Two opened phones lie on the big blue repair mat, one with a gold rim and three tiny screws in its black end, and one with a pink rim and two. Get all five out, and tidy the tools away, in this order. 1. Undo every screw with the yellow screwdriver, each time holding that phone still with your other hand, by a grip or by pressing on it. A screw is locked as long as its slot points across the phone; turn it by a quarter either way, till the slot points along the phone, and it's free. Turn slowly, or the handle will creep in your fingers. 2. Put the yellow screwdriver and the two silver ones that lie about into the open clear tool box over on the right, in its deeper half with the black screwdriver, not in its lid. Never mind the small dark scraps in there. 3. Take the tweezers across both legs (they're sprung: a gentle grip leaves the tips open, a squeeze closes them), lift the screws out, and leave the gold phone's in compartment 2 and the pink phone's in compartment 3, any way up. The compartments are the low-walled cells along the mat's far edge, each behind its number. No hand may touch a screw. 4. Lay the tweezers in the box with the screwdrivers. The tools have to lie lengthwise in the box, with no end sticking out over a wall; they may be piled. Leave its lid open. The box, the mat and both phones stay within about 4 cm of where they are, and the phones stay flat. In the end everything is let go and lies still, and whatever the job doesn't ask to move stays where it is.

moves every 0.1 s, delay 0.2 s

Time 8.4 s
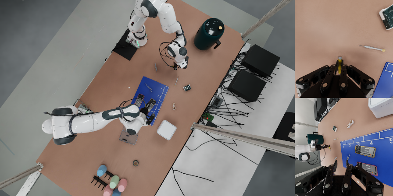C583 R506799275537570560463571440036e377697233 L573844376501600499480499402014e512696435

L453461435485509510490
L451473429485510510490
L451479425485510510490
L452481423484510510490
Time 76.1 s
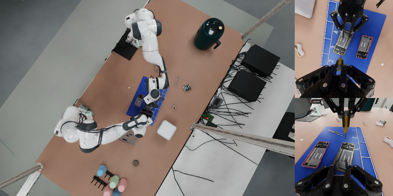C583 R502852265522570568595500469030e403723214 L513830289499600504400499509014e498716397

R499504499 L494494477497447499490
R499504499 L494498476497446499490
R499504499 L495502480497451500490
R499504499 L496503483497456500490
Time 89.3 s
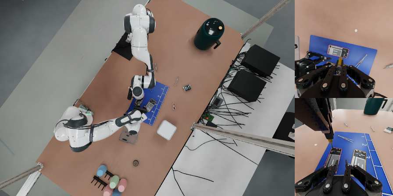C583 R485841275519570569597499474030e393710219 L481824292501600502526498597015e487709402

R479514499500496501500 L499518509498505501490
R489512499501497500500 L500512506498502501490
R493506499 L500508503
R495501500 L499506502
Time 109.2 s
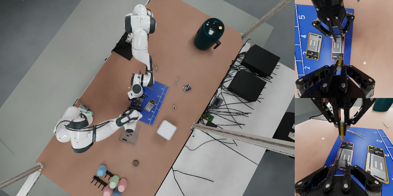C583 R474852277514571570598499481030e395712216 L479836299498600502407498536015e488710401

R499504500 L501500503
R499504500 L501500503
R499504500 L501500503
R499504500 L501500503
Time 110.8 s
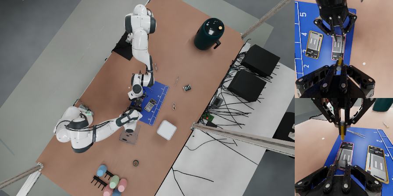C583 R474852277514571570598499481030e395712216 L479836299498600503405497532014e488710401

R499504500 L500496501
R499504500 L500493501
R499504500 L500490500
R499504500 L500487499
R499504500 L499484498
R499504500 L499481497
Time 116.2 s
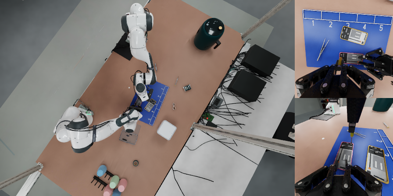C583 R474852277514571570598499481030e395712216 L487835299500600500465500407015e483708403

R499504499 L500501500
R499504500
R499504500 L500502500
R499504500 L500502500
R499504499 L500503500
R499504500 L500503500
R499504500 L500503500
R499504500 L500503499
R499504500 L500503499
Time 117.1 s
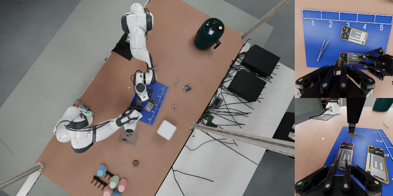C583 R474852277514571570598499481030e395712216 L487835300500600500464500407015e483708403

R499504500 L500503499
R499504499 L500503499
R499504500 L500502499
R499504500
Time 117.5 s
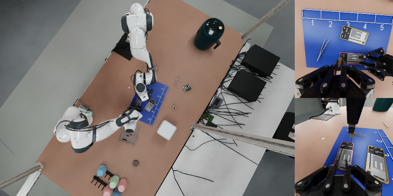C583 R474852277514571570598499481030e395712216 L487836300500600500464500407015e483708403

R499504499
R499504499
R499504500
R499504499
R499504500
R499504499
R499504499
R499504500
R499504499
R499504500
R499504500
R499504499 Le500501499
R499504499 L500500499500503500490e500501499
R499504500 L501500499500507500490e500501499
R499504500 L501500499500511499490e500501499
R499504499 L501500499501515499490e500501499
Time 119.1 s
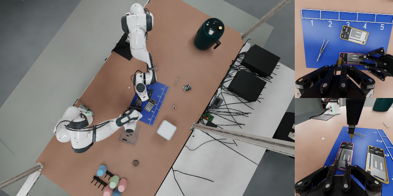C583 R474852277514571570598499481030e395712216 L487836300500600500462500407014e483708403

R499504499 L501500499501518499490e500501499
R499504500 L502500500501522499490e500501499
R499504499 L502500500501525499490e500500499
R499504499 L502500501501528499490e500500500
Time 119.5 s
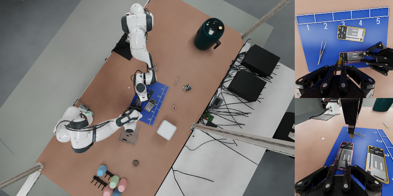C583 R474852277514571570598499481030e395712216 L488836300500600500448500414014e483708402

R499504500 L503500501501531499490e500500500
R499504500 L503500501501533498490e500500500
R499504500 L503500501501534498490e500500500
R499504499 L502500501501535498490e500500500
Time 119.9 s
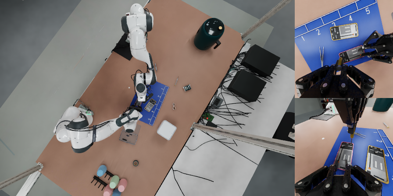C583 R474852277514571570598499481030e395712216 L488836300500600500422500437014e483708402

R499504499 L502500500501536498490e500500500
R499504500 L503500500501536498490e500500500
R499504499 L502500500501537498490e500500500
R499504499 L502500500501536498490e500500500
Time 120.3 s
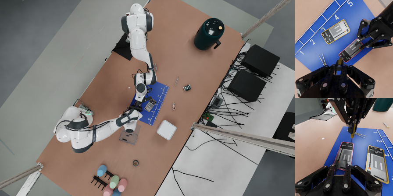C583 R474852277514571570598499481030e395712216 L489836300500600501406500465015e483708402

R499504500 L502500501501535498490e500500500
R499504500 L502500501501534497490e500500501
R499504499 L502500501501532497490e500499501
R499504499 L502500501501531497490e500499501
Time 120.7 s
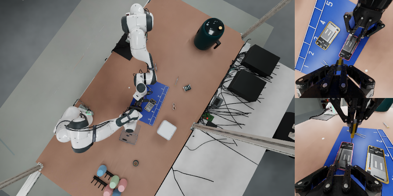C583 R474852277514571570598499481030e395712216 L489836300500600501400500502014e483708402

R499504499 L502500501501528497490e500499501
R499504499 L502500501501526497490e500499501
R499504499 L502500501501522497490e500499501
R499504499 L502500501500519497490e500499501
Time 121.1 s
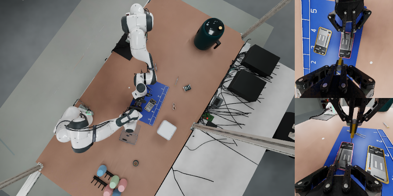C583 R474852277514571570598499481030e395712216 L489836300501600501405501532014e483708402

R499504499 L502500501500514497490e500499501
R499504500 L502500502500510497490e500499501
R499504499 L502501502501506497490e500499501
R499504499 L503501503501504497490
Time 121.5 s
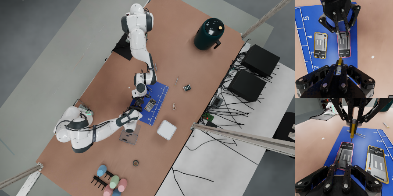C583 R474852277514571570598499481030e395712216 L489836299501600501413501548014e483708402

R499504500 L503501503501503497490
R499504499 L503500502500502497490
R499504499 L502500502
R499504500 L502500502
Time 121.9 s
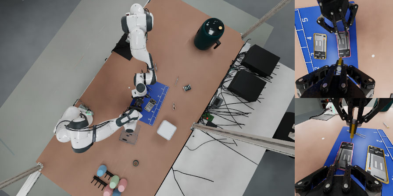C583 R474852277514571570598499481030e395712216 L489836299502600501414501551015e483708402

R499504500 L502500503
R499504499 L503500503
R499504499 L503500503
R499504499 L503500503
R499504499 L503500503
R499504499 L502500503
R499504499 L501500503
R499504499 L501500503
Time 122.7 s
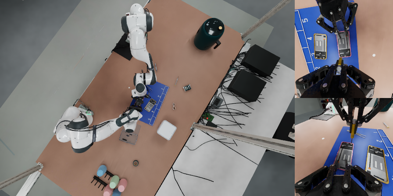C583 R474852277514571570598499481030e395712216 L490836299503600501415502553015e482708402

R499504499 L501500503
R499504499 L502500503
R499504499 L502500503
R499504499 L502500503
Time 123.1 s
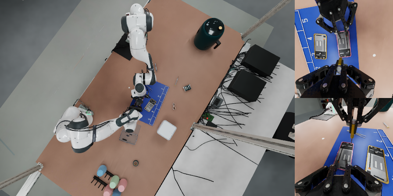C583 R474852277514571570598499481030e395712216 L489836299504600501415503553015e482708402

R499504499 L502500502
R499504499 L502498502
R499504499 L502496502
R499504499 L502493502
R499504499 L502490502
R499504500 L502487502
R499504499 L501484503
R499504499 L501483503
R499504499 L500482504
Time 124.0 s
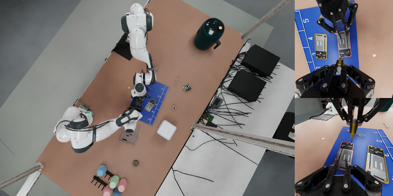C583 R474852277514571570598499481030e395712216 L490835299504600500415504552015e482708403

R499502499 L500483505
R499500499 L500483506
R499497499 L500484506
R499493499 L500485506
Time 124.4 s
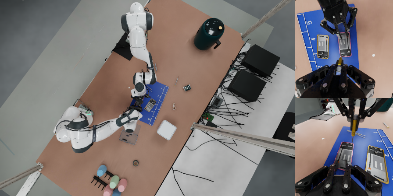C583 R474852277514571570598499481030e395712216 L490833298504600499415504552015e482707404

R499487499 L500484506501496502490
R499481499 L501483507499491503490
R499473499 L501478509495483506490
R498465499 L501473510492477509490
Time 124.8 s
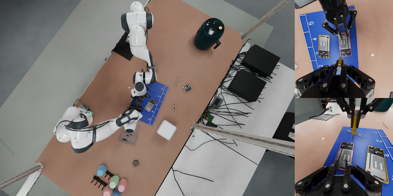C583 R474852277514571570598499481030e395712217 L490830298504600499414505551015e483706406

R496457500500502502506 L503467509488470514490
R494452501500503502506 L507464508486466517490
R495440500499506502506 L513464503486463519490
R494432499499509502500 L517467499487462520490
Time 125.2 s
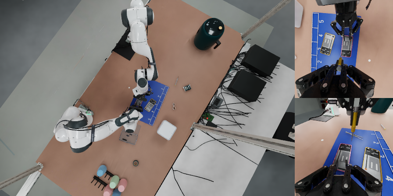C583 R477848277515570569598499480033e393710218 L491824299498599490404501529014e484702411

R506423496499512502500 L519472493488462522490
R517418493499514502500 L519476487489462524490
R530419491500516502500 L519479483490463526490
R539423491501516502500 L518480480491464527490
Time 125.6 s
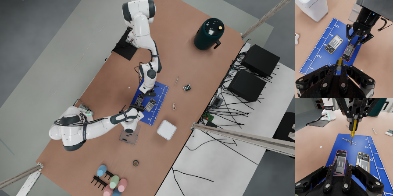C583 R483830277522572566595498470036e384702223 L499815297484594471403480486014e487697418

R540432492502514502500 L518480478492466528490
R539440494502512502500 L518479476492467530490
R531452494502510502500 L516479474493470529490
R525460494502509503500 L515479472494473528490
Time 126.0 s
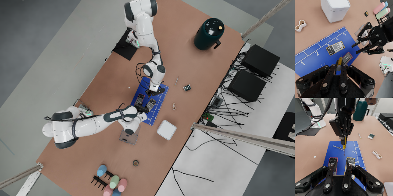C583 R496812274532571563590497457036e378698227 L505812294475587458420457459014e490697419

R516469495501506503500 L511482473495479525490
R511475496501505502500 L507485473496484523490
R504483498500503502500 L503487475496489518490
R499488499 L501489477496492515490
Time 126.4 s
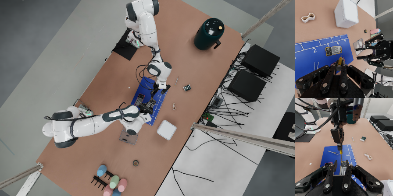C583 R505802273537570561586498449036e378698228 L512808291469578446447438442014e492697420

R496492499 L497490479496495511490
R495493498 L495491482497498508490
R495493498 L494491483497499506490
R495493497 L494490484497500506490
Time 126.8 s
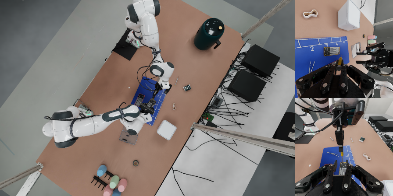C583 R507800273538570560585498448036e378698228 L514808289467574442459433438014e494698419

R495493498 L494491484497500505490
R495493498 L495491485496501505490
R495493498 L495491485496501505490
R495492498 L495491485496501505490
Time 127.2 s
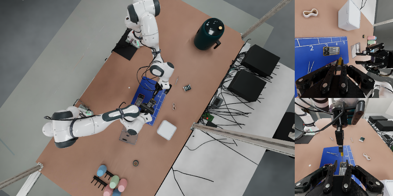C583 R507800273538570560585499448036e378698228 L514807289466574442461433437014e494698418

R495493499 L495491485496501504490
R495493499 L495491485496501504490
R494493499 L495491485496501504490
R494493499 L495492485496501504490
